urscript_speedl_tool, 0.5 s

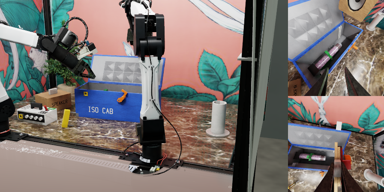R -2 205 1463, 19 72 67, 98 -10 -18, 15. L -223 321 1441, 71 62 33, 42 0 -91, 40. Camera 518, 0 27 96, 100 0 0

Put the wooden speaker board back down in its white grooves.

speedl(in_tool([-0.002, -0.005, 0.034, 0.01, -0.06, 0.08]), a=5) # right
rq_move(255) # right
speedl(in_tool([0.002, 0.000, 0.000, -0.01, 0.01, 0.01]), a=5) # left
rq_move(144) # left
